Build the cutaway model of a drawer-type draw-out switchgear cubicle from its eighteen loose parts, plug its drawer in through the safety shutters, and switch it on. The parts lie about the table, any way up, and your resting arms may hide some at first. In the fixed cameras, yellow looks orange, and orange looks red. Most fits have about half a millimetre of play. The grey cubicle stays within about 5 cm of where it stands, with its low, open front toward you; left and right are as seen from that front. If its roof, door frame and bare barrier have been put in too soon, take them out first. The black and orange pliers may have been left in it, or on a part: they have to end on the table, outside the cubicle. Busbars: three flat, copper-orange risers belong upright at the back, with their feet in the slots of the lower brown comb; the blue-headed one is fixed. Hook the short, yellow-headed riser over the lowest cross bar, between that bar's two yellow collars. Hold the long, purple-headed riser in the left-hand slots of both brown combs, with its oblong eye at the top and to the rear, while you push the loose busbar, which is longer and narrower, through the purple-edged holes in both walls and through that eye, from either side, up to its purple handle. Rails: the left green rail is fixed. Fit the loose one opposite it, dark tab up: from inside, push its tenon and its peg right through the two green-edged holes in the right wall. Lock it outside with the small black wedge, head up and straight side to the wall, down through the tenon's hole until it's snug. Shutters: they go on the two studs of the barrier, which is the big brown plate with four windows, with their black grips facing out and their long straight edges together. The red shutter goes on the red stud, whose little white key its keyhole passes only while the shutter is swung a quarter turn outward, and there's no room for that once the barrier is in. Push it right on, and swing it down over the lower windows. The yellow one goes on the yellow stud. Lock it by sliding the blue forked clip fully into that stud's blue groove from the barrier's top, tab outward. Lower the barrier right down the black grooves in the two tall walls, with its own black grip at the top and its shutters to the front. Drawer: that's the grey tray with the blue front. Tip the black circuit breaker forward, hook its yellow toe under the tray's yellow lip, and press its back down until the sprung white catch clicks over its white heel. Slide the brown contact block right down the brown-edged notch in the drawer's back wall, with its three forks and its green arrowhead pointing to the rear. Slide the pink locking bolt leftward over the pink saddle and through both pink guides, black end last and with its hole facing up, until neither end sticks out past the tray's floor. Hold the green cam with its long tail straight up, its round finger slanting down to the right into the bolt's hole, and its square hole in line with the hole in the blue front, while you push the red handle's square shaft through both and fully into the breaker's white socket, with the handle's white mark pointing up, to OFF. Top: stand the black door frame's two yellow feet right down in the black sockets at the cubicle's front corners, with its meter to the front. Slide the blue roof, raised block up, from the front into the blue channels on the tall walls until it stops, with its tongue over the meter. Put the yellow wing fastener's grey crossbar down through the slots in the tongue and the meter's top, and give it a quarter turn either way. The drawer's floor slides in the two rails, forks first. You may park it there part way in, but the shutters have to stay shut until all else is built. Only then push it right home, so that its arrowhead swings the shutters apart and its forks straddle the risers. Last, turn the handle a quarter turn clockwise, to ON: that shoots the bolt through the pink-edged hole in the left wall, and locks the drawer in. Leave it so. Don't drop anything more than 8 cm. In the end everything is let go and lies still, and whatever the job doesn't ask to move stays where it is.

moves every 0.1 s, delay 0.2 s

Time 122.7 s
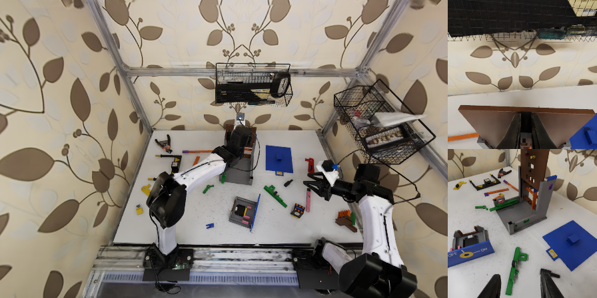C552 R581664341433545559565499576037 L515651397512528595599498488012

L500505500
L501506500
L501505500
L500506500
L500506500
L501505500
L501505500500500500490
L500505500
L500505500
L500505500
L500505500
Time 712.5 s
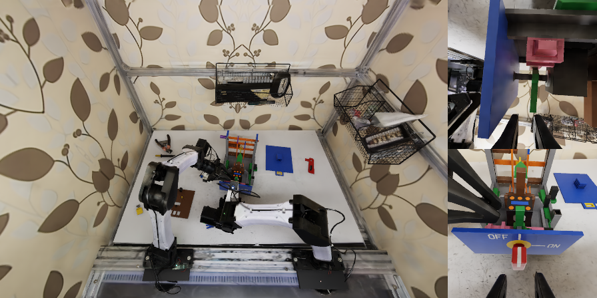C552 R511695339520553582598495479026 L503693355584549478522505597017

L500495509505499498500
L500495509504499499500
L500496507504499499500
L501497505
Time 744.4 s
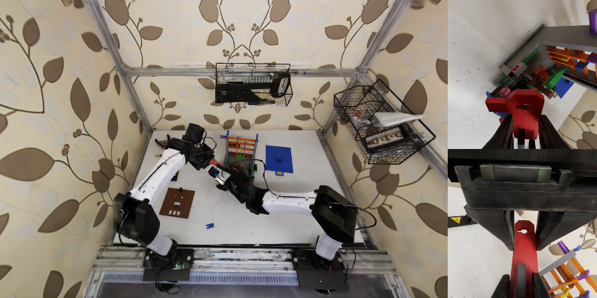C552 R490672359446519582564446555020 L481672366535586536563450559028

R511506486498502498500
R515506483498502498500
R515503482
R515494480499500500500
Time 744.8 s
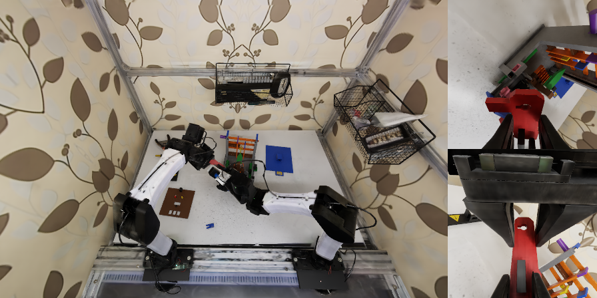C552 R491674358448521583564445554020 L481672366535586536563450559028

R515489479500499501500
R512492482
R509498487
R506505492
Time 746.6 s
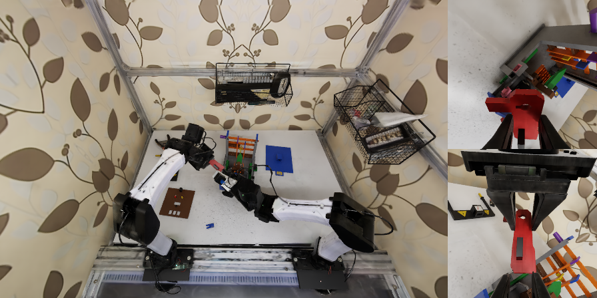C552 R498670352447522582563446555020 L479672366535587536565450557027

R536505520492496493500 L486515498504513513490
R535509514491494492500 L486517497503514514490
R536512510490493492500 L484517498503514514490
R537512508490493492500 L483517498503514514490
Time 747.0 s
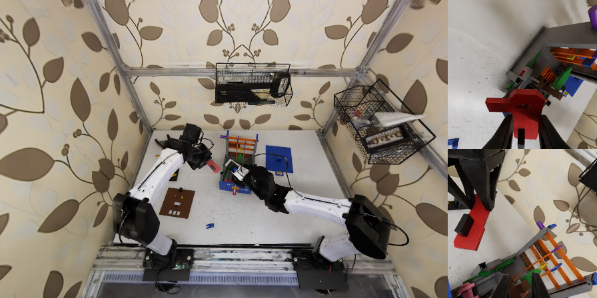C552 R512667361450527582564448556020 L476674367532588536576454546027

R538512503490493493500 L483518498503514515490
R538512499489493494500 L483519497502515515490
R538513496488492495500 L484518497502515515490
R538513492488492497500 L483518497502515515490
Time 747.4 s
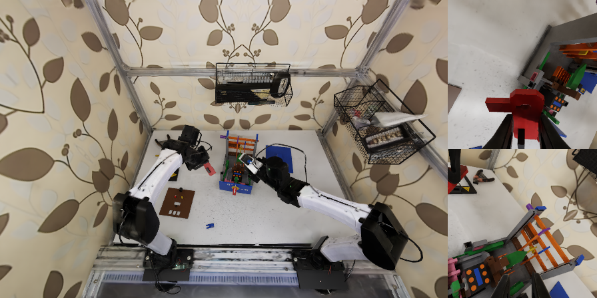C552 R526667365451536579562450561020 L473677367527590535586461533027

R538513488487492498500 L483519497501515515490
R536513485487492499500 L483519497501515514490
R534511480486492500500 L483519497501515514490
R534511476486492502500 L483520496500515515490
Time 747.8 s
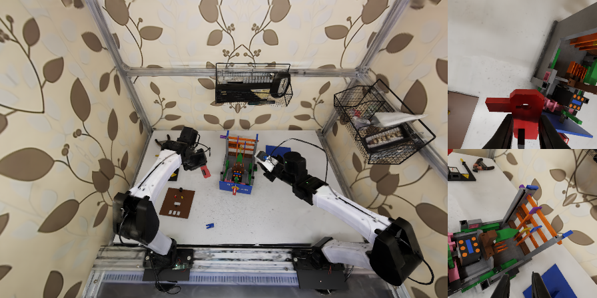C552 R541667365450543575562457566020 L469679367522591535594470519027

R533511473486492503500 L484519496500515514490
R530510468486493505500 L483518496500515514490
R527508465486493507500 L483519496499515514490
R525508462486492509500 L483519496499515514490
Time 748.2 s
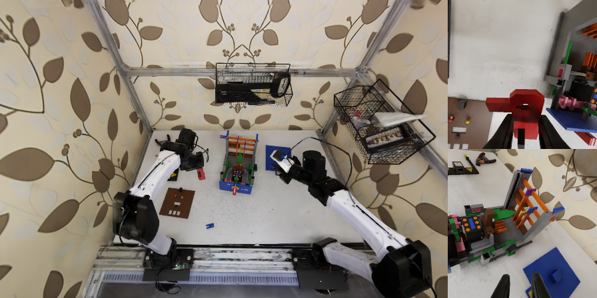C552 R555667360449549571564466569020 L465682366517593533598480504027

R522505459486493511500 L484518495499516514490
R517504456486493513500 L483520494498516514490
R513502455487493514500 L483520494497516514490
R509510454489493514500 L483519494497516514490
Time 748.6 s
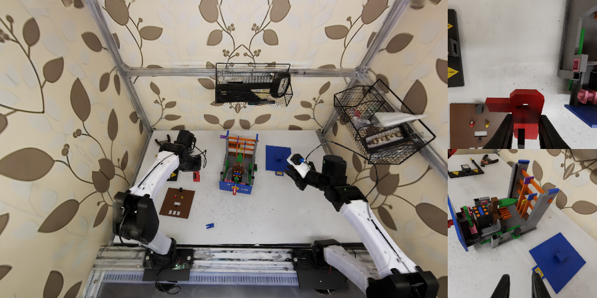C552 R566665350445550567567479571020 L461684366512594532599491489027

R506519453490493514500 L483520493497517514490
R501523456491492512500 L484521492496516513490
R507513473493492509500 L482522491495518514490
R513503488496492506500 L480522491495520515490
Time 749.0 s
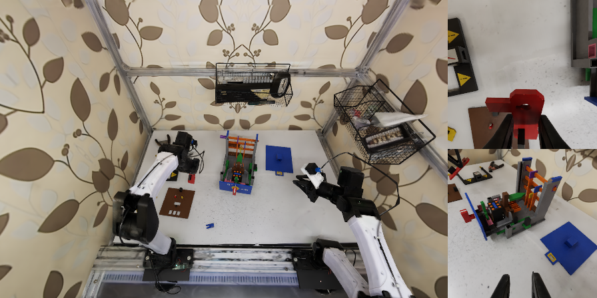C552 R572669338441548564570492571020 L458687365507595531596501474027

R517491503497493505500 L479523490494522516490
R516479510500492504500 L478524488493524517490
R511473511503492504500 L479524488493525517490
R509476508504493504500 L478525487492525517490
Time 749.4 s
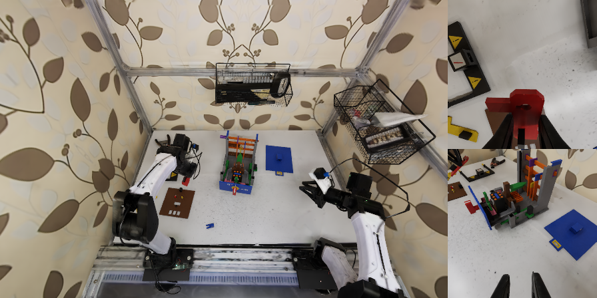C552 R579669339439550561570498571020 L453690364502596529589512455027

R502485501503494504500 L479524486491525516490
R498489498502495505500 L479523487491525515490
R496492497501496505500 L479522486490525515490
R496492498501497505500 L479523484490525515490
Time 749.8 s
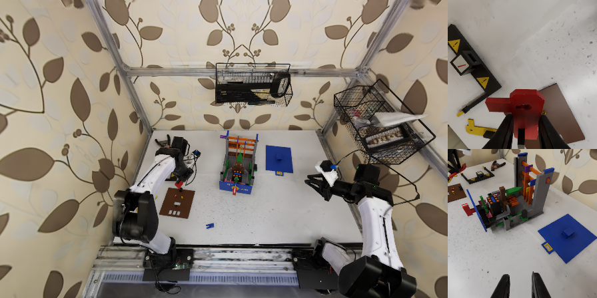C552 R582666341437550560568497573020 L449693362495597526573521435027

R497492499501497505500 L480523483489526514490
R497492500501497505500 L480522483488526514490
R498493500501497504500 L480520484488526513490
R498495500501498503500 L480520483488526513490
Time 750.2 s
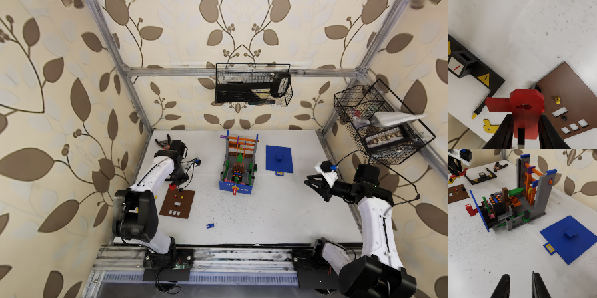C552 R582665341435548559567498574020 L444697359489597521553524418027

R499497499 L480521481487526512490
L481520481486526512490
L482518482486526511490
L482518481486526511490
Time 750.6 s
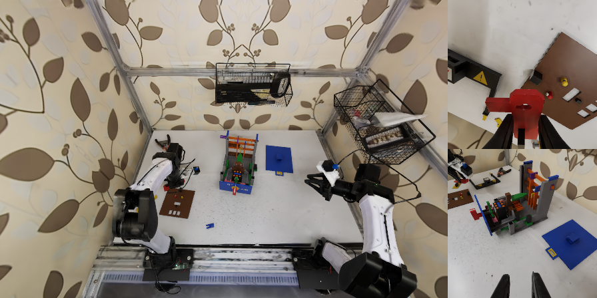C552 R581664341433546558565499576020 L440701356484597517529521407027

L482519479485525510490
L482519478484525510490
L485520482486522508490
L488522484488517506490
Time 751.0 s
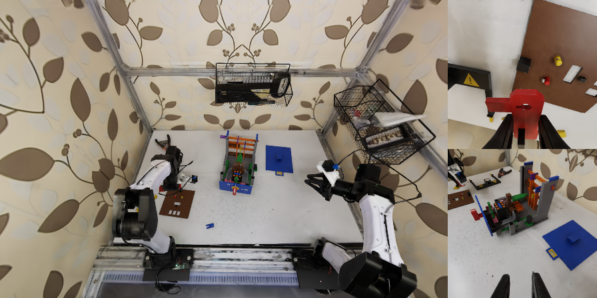C552 R581664341433546558565499576020 L436704352479597512504514401027

L491523486489513505490
L493519489492509504490
L495517492494506503490
L496517493495503503490
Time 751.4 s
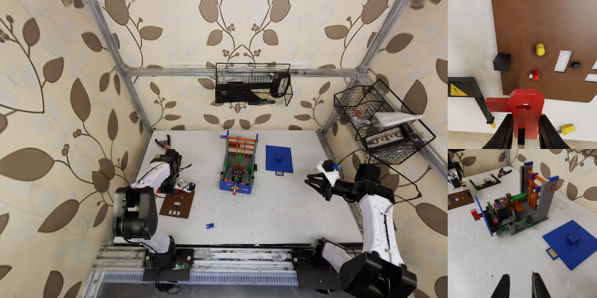C552 R581663341433546558565499576020 L434708350477597509489507401027

L497518493495501503490
L497519492495500502490
L498518492495500502490
L498514492496500502490
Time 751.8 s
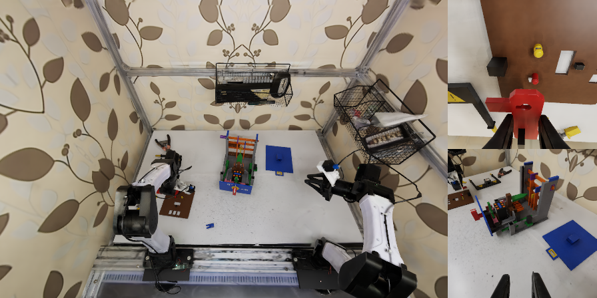C552 R581664341433546558565499576020 L433710350476597509486506401027

L498511492496500502490
L498510491495500502490
L498509491495500502490
L498509491495500502490
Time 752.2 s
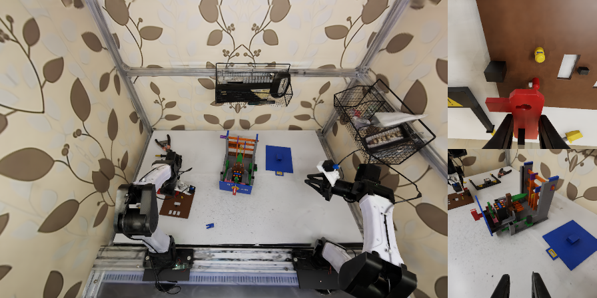C552 R581664341433546558565499576020 L433712350476597510486507401027

L499508492495500502490
L499505494497500501490
L499502496
L499501497
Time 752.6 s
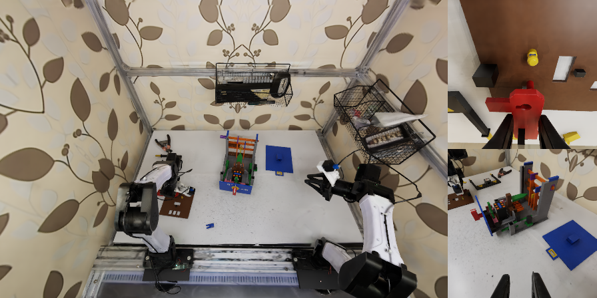C552 R581664341433546558565499576020 L433714349475597506486503401027

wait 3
L500501500
L500503500500501501490
L500504500
L500504501
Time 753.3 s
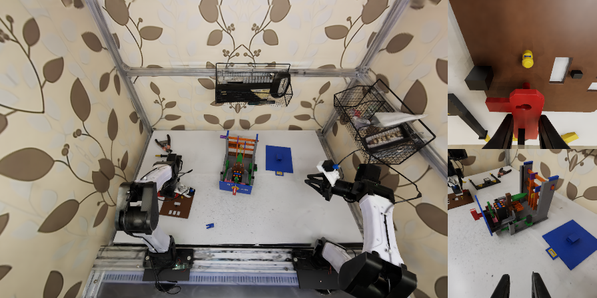C552 R581664341433546558565499576020 L433715348474597505486502401027

L500503502
L500503503
L500503502
L500503502
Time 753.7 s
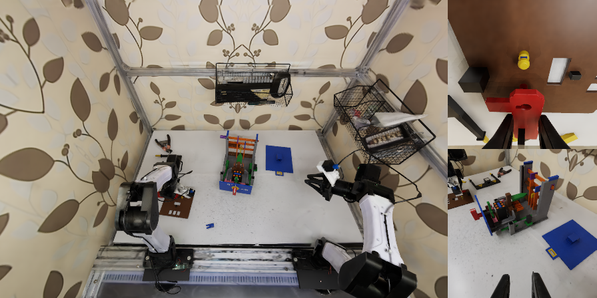C552 R581664341433546558565499576020 L432715348474596505486502401027

L500503502
L500503502
L500503501
L500502501
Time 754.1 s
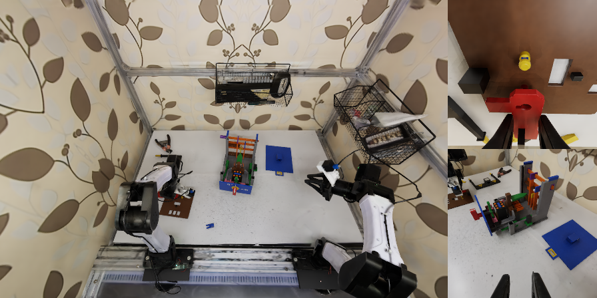C552 R581664341433546558565499576020 L432716348474596505486502401027

L500502501
hold
L500502500
hold
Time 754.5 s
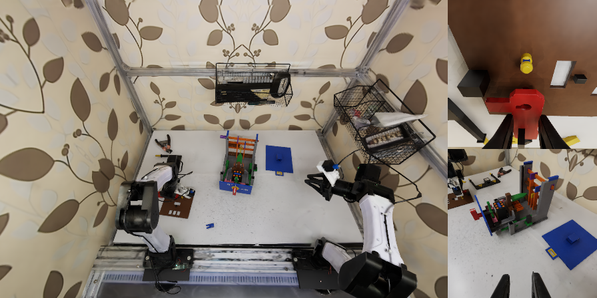C552 R581664341433546558565499576020 L432716348474596505486502401027

L500502500
L500502500
L500503499
L500503499
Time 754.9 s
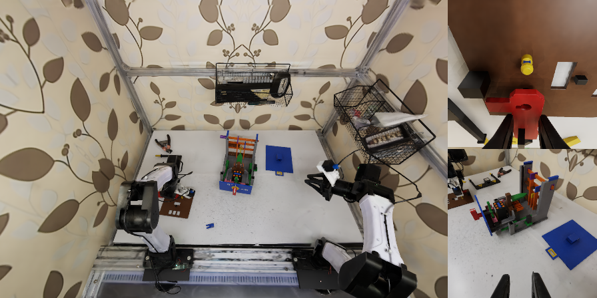C552 R581664341433546558565499576020 L432717348474596506486502401027

L500503499
L500502500
hold
L500502500
hold
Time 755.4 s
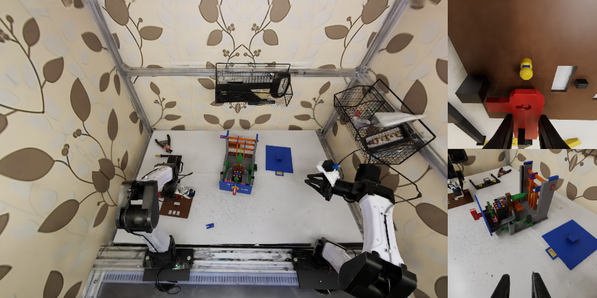C552 R581664341433546558565499576020 L432717348474596506486502401027

hold
L500504500
L500507500
L501507500
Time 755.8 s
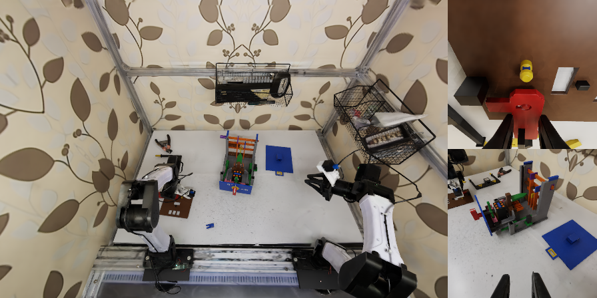C552 R581664341433546558565499576020 L432718348474596506486502401027

L500505500
L500502501
L501503500
L500500500
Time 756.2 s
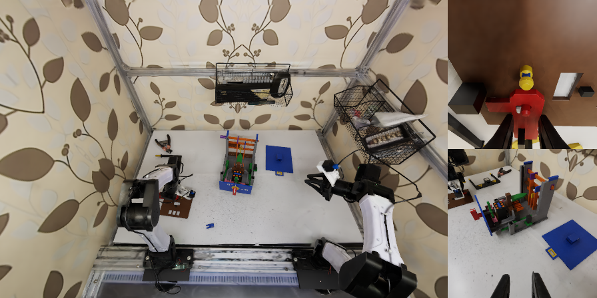C552 R581664341433546558565499576020 L432719348473596505486502401027

hold
L500499500
L501498500
L501497499
L501496499
L501497499
L500497498500495500490
L499497498500490500490
L499497496500485500490
L499497496500482500490
L500497495500478500490
L500497494499476500490
L501497494499473500490
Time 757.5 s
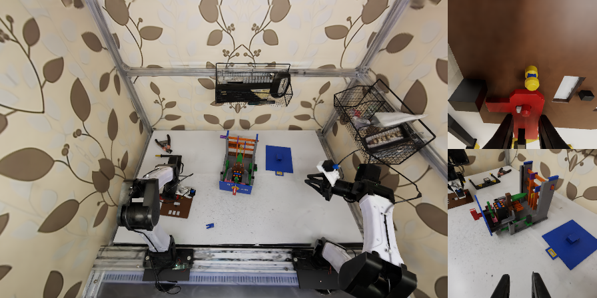C552 R581664341433546558565499576020 L432719348473596503499503400027

L501497493499472500490
L502497493499470499490
L502497492499469499490
L503497493499472499490
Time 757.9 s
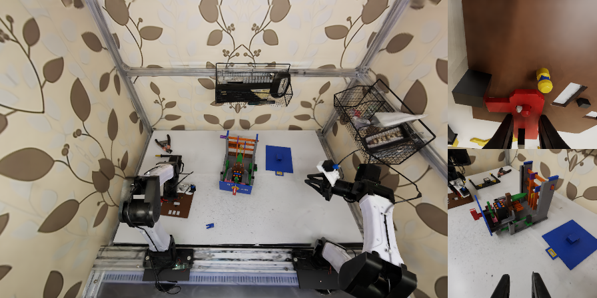C552 R581664341433546558565499576020 L431719347472596497520502402027

L503497494499476499490
L503497494499478499490
L503497495499480499490
L503497495499480499490
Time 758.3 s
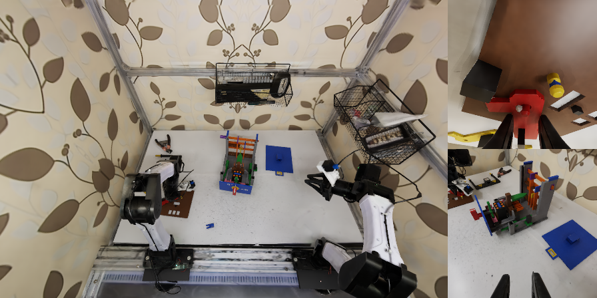C552 R581664341433546558565499576020 L431719346473596490544503410027

L503497495499481498490
L503497495499481498490
L503497495499481498490
L504497495499481498490
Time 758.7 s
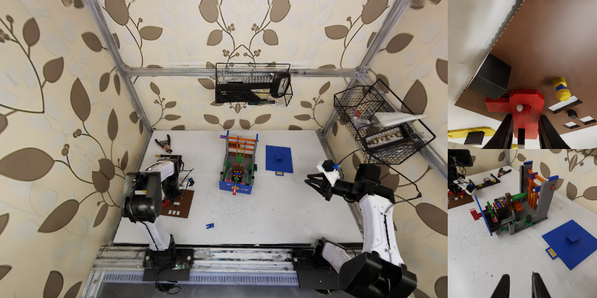C552 R581664341433546558565499576020 L431719345475596486557503418027

L504497496498481499490
L504497496498481499490
L504497496498481498490
L505497495499477498490
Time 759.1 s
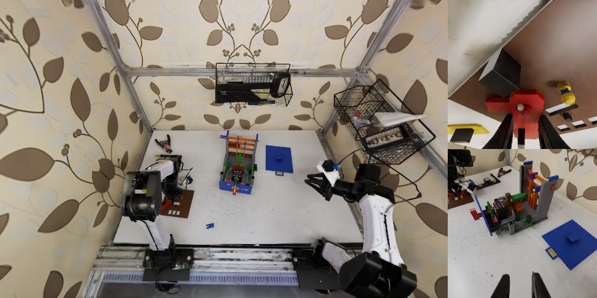C552 R581664341433546558565499576020 L431719344477596483569503428027

L506497495499473498490
L506497495499470499490
L507496495498469499490
L507496496498470498490
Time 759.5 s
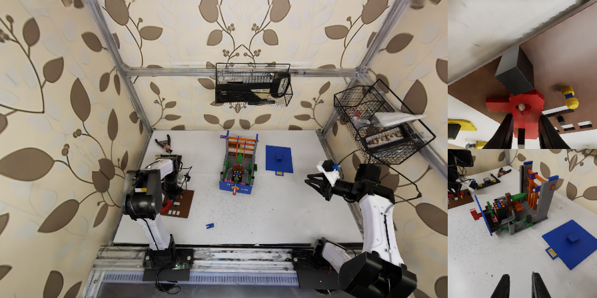C552 R581664341433546558565499576020 L432719343481596479582504444027

L507496496498471498490
L507496497499473498490
L507496497499474499490
L507496497499477499490
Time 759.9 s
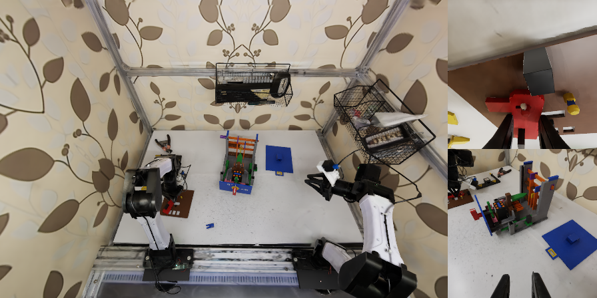C552 R581664341433546558565499576020 L432719342488596475594503466027

L507497498498478498490
L506497499498484498490
L505497499498489498490
L504497499499493498490
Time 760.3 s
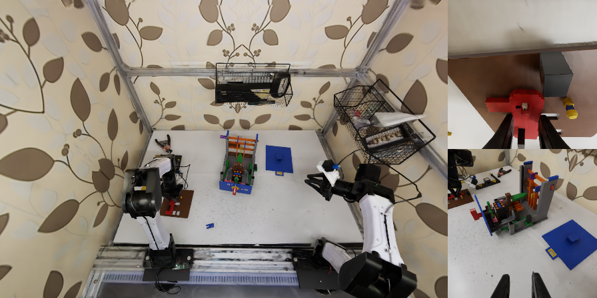C552 R581664341433546558565499576020 L433719342492596473599504483027

L504497499499495498490
L503497499499496498490
L503497499499496497490
L503497499499497498490
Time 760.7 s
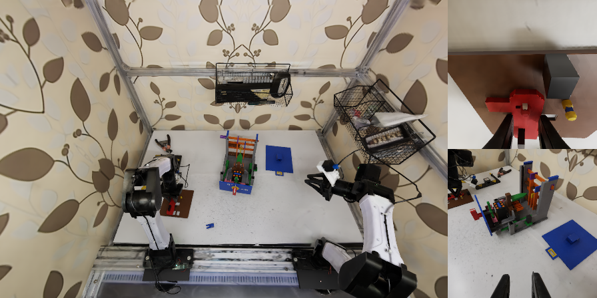C552 R581664341433546558565499576020 L433719342492596473599504487027

L502497499
L501497500
L500498500
hold
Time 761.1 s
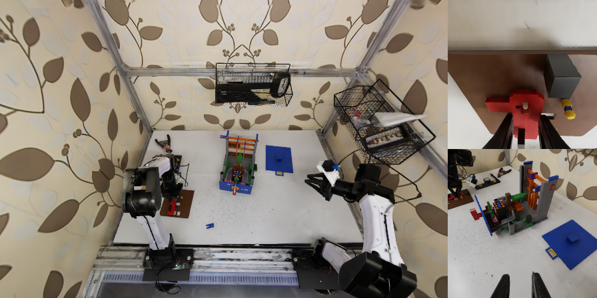C552 R581664341433546558565499576020 L434719341495596472599502490027

hold
hold
L501497500501501500514
L503494501501501500511
L503494501501501500509
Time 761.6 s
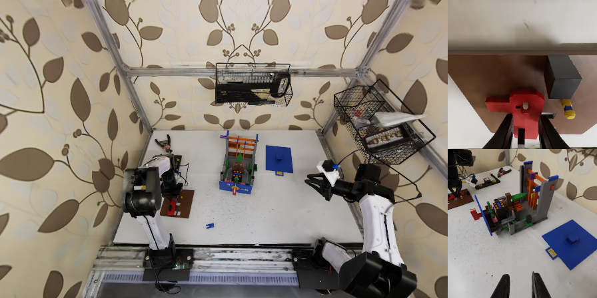C552 R581664341433546558565499576020 L434719341495596472599502490028

L502495501
L502495502
L502493503
L502488505
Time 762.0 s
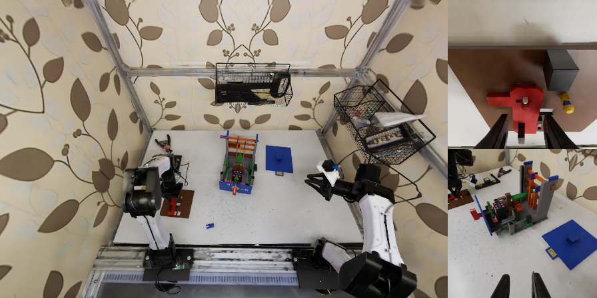C552 R581664341433546558565499576020 L434718341495596471599502490038

L503483506
L502480506
L501478505501500500500
L500483503
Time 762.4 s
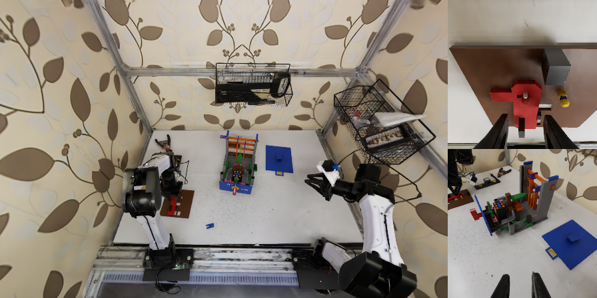C552 R581664341433546558565499576020 L434715342495596471599502490038

L501488501
L501493498
L501495499
L501495500
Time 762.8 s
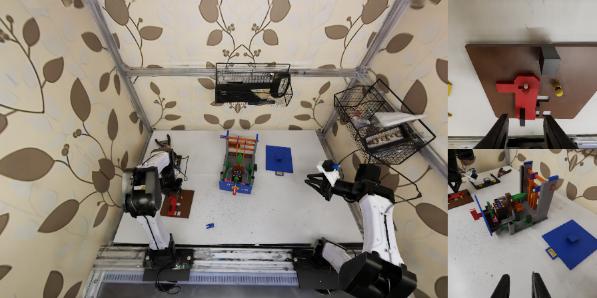C552 R581664341433546558565499576020 L434712343495595470600502490038

L501496501
L501496501
L501497501
hold
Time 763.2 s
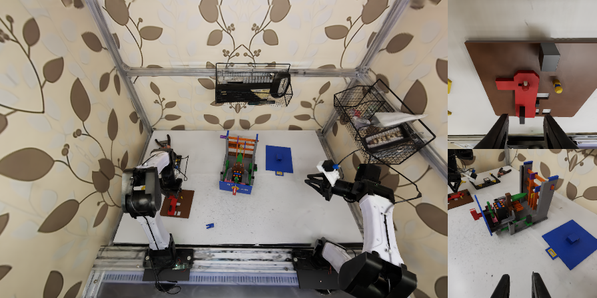C552 R581664341433546558565499576020 L434711343495595470600502490038

hold
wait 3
L496498502501495501500
L492495504503491501500
L485490508505484502500
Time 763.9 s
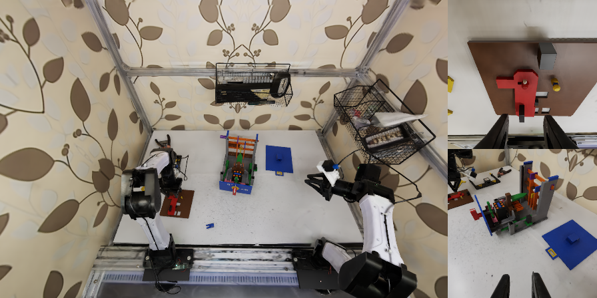C552 R581664341433546558565499576020 L434710343495596472600502491038

L480485511506480503500
L476482513507476503500
L476482513507475503500
L476483511507475503495
